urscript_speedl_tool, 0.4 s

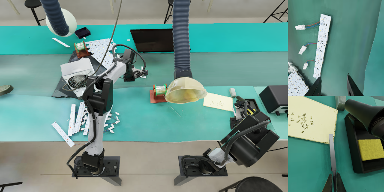R 509 805 389, 30 70 65, 95 -30 -12, 5. L -89 779 680, 10 89 44, 4 44 -90, 37. Camera 842, -1 83 56, 100 1 0

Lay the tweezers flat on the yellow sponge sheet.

speedl(in_tool([0.049, -0.061, 0.028, 0.30, 0.08, -0.19]), a=5) # right
rq_move(255) # right
speedl(in_tool([-0.027, 0.089, -0.072, -0.04, -0.20, -0.45]), a=5) # left
rq_move(149) # left
